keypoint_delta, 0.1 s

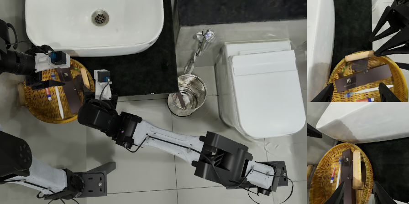R -200 736 176, -50 49 72, 83 51 23, 45. L -283 680 214, 52 85 8, 8 4 -100, 72. Camera 837, 0 98 18, 100 0 0

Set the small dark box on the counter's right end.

R491509507493496495500501499 L500500500500500496500500504
